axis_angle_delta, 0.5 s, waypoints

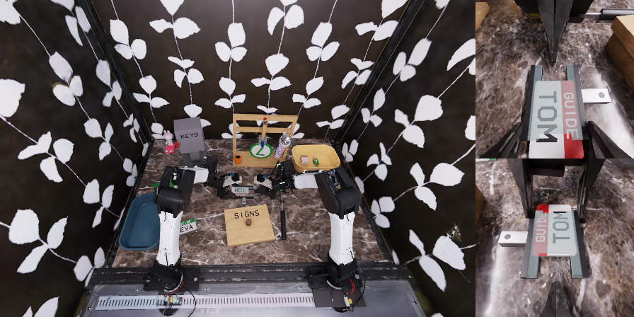R 375 -43 14, 5 82 -56, 100 -6 1, 0. L 379 65 15, -3 -80 -60, -100 4 -1, 69. Camera -131 74 873, 64 -2 -77, -1 -100 1

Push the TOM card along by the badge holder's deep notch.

right position: -0.3 -0.5 0.0; rotation: -0.63 0.69 0.35 0.8
left position: 0.1 -0.1 0.0; rotation: 0.59 0.42 -0.69 0.6; gripper: 5.8
